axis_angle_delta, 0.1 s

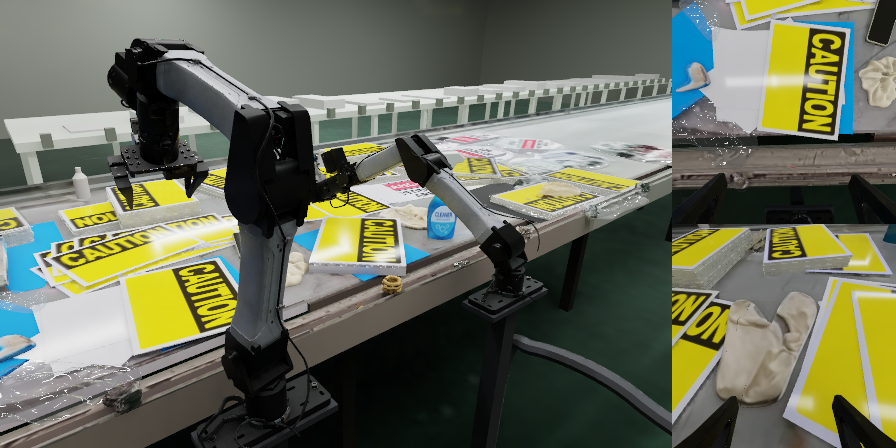R 692 -210 86, 86 18 -47, 17 -98 -7, 76. L 274 350 304, 45 -1 -89, -3 -100 0, 95. Camera -490 542 534, 75 -56 -36, -60 -80 0

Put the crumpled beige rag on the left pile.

right position: 1.0 0.8 -0.2; rotation: 0.25 -0.86 0.45 2.1; gripper: 7.4
